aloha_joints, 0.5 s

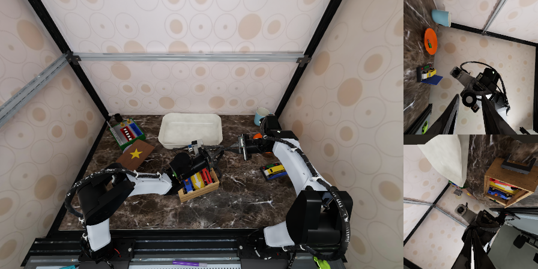R joints 0 87 73 -53 -57 76, 326 -171 232, 23 83 -50, -83 -11 -55, 4. L joints -52 113 58 61 7 -100, 322 -145 229, 51 -85 10, 10 17 98, 37. Camera -58 -53 795, 64 -2 -77, -1 -100 1
[-0.904, 1.977, 1.009, 1.059, 0.121, -1.751, 0.40, -0.001, 1.525, 1.266, -0.925, -0.992, 1.334, 0.04]

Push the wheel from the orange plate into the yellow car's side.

[-0.903, 1.969, 0.998, 1.057, 0.121, -1.752, 0.13, 0.000, 1.522, 1.263, -0.919, -0.989, 1.341, 0.00]
